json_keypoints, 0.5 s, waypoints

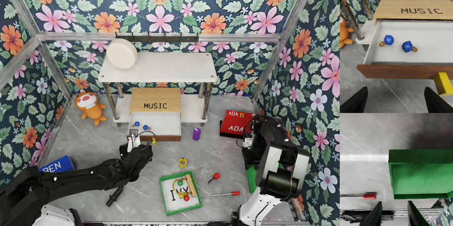R 239 -406 81, -23 -1 -97, 1 -100 0, 37. L 310 86 147, 89 0 -46, 0 -100 0, 82. Camera -130 -44 883, 64 -1 -76, 0 -100 1
{"right": {"points": [266.7, -405.0, 197.2, 238.1, -377.3, 80.4, 238.9, -434.2, 80.6]}, "left": {"points": [203.8, 85.8, 202.0, 310.6, 35.1, 147.2, 310.2, 136.9, 146.8]}}

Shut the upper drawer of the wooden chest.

{"right": {"points": [266.6, -405.0, 197.1, 238.0, -376.7, 80.4, 238.8, -434.8, 80.6]}, "left": {"points": [230.3, 86.8, 203.0, 336.1, 46.8, 148.1, 337.7, 121.5, 147.6]}}
